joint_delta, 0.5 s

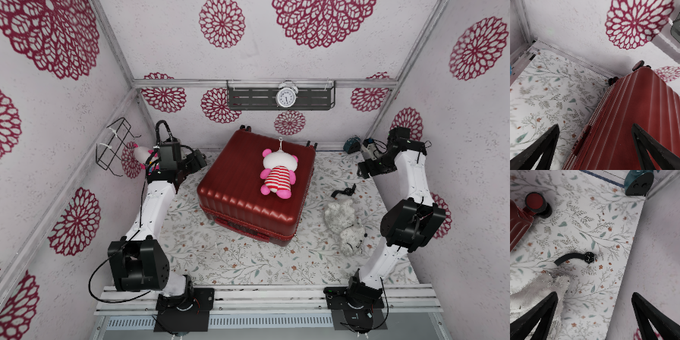R joints -19 111 113 -70 -7 -33, 424 -425 211, 40 -1 -92, 25 -96 12, 92. L joints 3 86 76 -26 8 -26, 442 297 256, 81 -11 -58, 19 -89 42, 92. Camera -125 59 894, 63 -1 -77, -1 -100 0

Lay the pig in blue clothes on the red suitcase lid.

R500500500500500500501 L549524352797375547501
